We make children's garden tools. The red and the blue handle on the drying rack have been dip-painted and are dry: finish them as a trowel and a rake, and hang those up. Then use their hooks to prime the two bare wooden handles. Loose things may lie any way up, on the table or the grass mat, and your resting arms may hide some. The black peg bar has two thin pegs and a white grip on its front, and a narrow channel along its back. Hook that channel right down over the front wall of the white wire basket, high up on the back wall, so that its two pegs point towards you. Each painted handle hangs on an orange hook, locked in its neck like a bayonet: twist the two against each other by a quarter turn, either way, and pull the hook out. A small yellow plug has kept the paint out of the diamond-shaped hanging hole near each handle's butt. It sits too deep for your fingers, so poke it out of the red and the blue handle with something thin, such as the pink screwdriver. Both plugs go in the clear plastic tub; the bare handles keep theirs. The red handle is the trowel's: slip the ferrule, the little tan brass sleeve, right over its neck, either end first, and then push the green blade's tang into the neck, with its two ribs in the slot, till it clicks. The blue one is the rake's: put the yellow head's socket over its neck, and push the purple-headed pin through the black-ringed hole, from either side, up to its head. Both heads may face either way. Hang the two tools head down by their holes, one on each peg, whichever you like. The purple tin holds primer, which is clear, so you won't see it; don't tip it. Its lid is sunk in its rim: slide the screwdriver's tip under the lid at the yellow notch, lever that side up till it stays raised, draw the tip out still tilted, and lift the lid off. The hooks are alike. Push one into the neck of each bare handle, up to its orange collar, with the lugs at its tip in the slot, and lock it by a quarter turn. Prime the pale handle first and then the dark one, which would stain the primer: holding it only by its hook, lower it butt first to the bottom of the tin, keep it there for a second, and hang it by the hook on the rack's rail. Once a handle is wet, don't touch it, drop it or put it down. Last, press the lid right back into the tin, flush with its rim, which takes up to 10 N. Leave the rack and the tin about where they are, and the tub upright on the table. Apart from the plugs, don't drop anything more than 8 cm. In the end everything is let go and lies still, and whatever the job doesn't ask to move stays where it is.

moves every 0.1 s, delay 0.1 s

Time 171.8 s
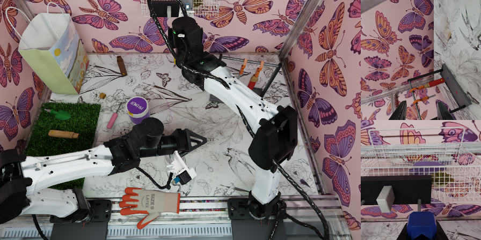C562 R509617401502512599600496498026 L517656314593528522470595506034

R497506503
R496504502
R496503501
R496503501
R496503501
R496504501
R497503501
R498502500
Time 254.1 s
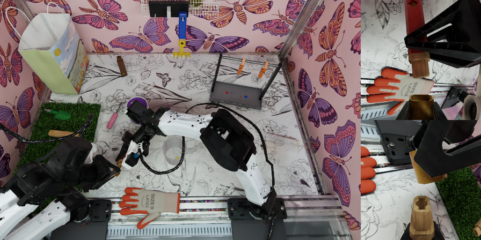C562 R453686310432548444428440536020 L455669294550583525569444546024

R496491494498497504490
R497493496499498503490
R497495499
R498496501
R498497502
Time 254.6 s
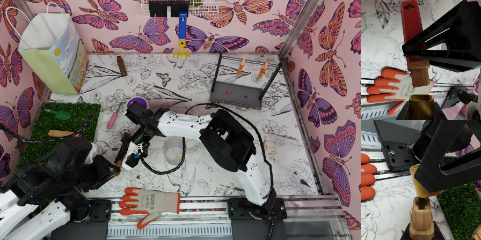C562 R453685308432544441429439535020 L455669294550583525569444546024

R498498502
R499498502
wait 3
L502502499
L505504499
L504504501
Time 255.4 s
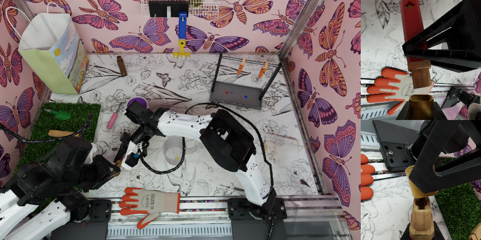C562 R452684308432544441430438535020 L455669294550583525569444545024

L502505504
L500506506
L500507506
L501506504
L502505502
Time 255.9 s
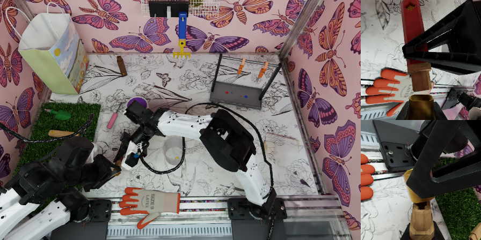C562 R452684308432544441430438535020 L455670295549583526569445547024

L503504501
L503504500
L503504500
L502504500
L502503500
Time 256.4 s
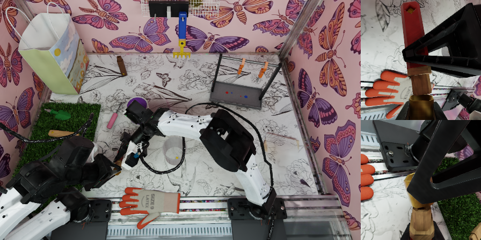C562 R452684308432544441430438535020 L455671295549583526569445547024

hold
hold
hold
hold
R499498497499499501490 L498502502500499501490
